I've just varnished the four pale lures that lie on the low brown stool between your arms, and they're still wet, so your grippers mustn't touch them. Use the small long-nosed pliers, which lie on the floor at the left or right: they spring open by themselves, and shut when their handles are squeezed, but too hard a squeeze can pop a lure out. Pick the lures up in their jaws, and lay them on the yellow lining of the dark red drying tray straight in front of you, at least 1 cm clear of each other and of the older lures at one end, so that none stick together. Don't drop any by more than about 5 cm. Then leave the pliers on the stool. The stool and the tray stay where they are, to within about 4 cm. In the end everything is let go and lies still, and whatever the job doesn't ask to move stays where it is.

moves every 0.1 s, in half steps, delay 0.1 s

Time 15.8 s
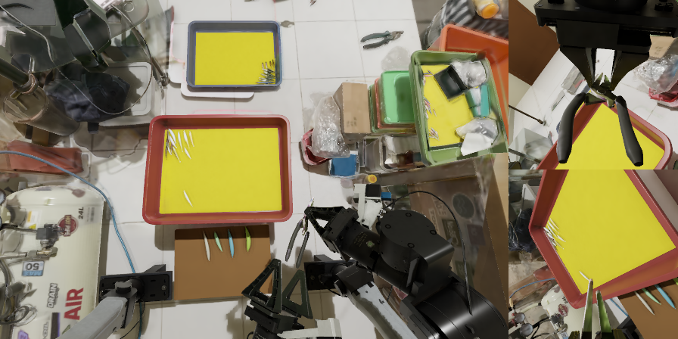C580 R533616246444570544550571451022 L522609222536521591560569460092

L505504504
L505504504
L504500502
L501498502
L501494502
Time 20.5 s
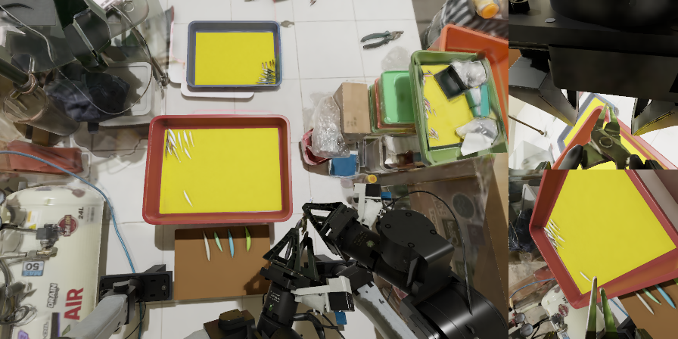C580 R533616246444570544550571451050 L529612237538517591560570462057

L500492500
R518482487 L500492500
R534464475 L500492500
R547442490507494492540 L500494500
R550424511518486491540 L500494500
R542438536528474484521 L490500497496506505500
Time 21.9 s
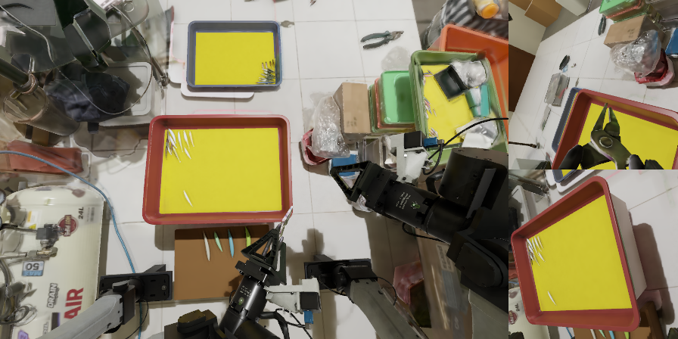C580 R551607266454576546581557486092 L516619234551539577528577443057

R531496556527468475500 L461526474488540528500
R520492535520476483500 L458528474488540528500
R510488517514484492500 L458530474487540529500
R503484508510492497500 L460530472487540529500
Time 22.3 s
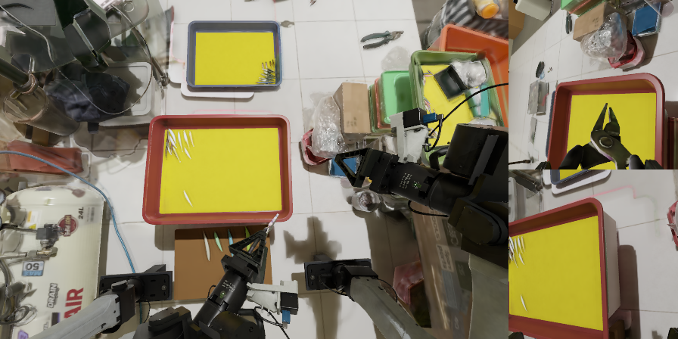C580 R555609273456577546587549501092 L509624232555554564504575434057

R502484506507496500500 L460530472488542528500
R502486506506498501500 L460532470488542528500
R502486506 L459536471487542529500
R502490503 L460536470487544529500
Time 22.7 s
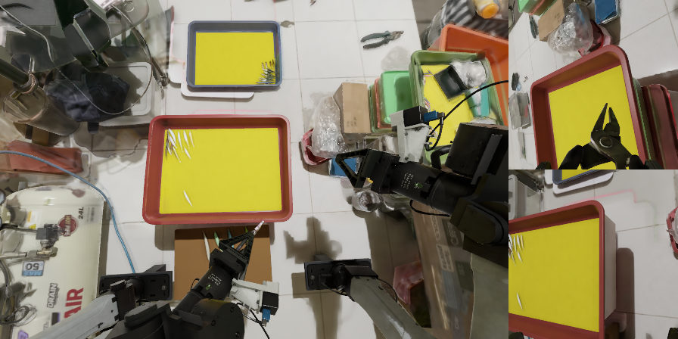C580 R555608273456576547587548504092 L502629230554566553483570430057

R502494503 L460536470488544528500
L462536468487544527500
L462538468487544527500
L463542470487544527500
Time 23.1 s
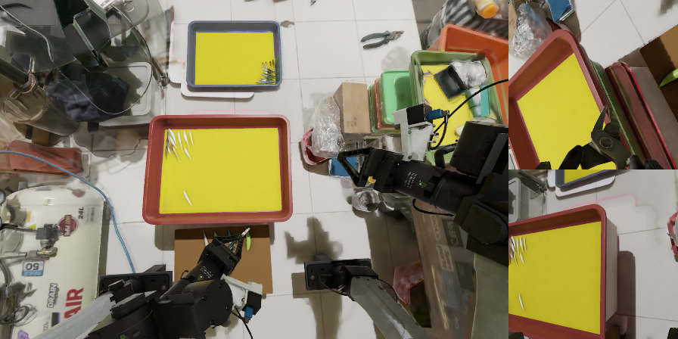C580 R555607274455575548587549504092 L493636227548580536456557431057

L464544472487544527500
L470550472487542527500
L474554475489538525500
L479554478489534523500
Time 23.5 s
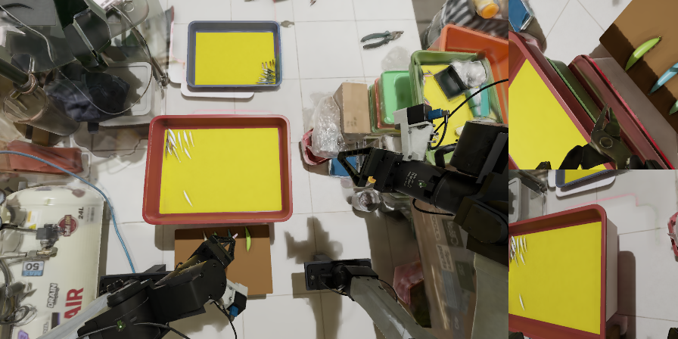C580 R555607274455575548587549504092 L488641225542587525440547436057

L484538482491524514500
L491534484493518510500
L494532485493514508500
L492538486493512508500
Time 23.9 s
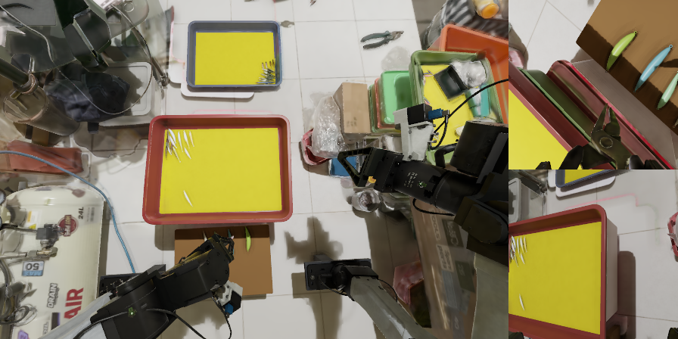C580 R555607274455575548587549504092 L487646224537591518429540442057

L495534489493510508500
L497530490494510505500
L498528491494508505500
L498528491495508504500
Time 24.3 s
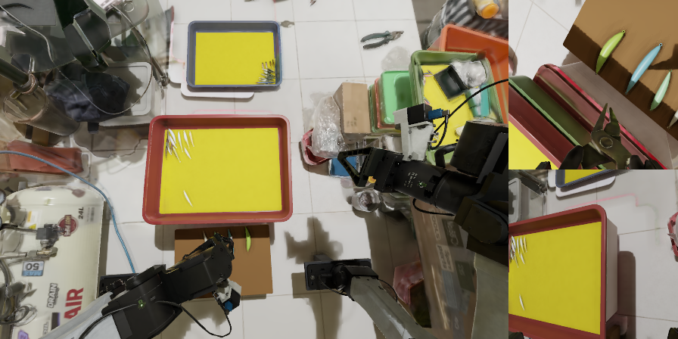C580 R555607274455575548587549504092 L486650224535592515427537443057

L498526491495508504500
L497520490495506504500
L497514490496506501500
L498512491496504501500
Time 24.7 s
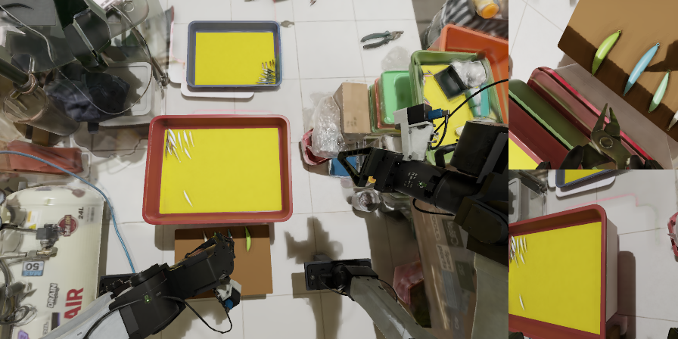C580 R555607274455575548587549504092 L486652224534593515425536444057

L498512491496504501500
L497510492
L497510492
L499506496
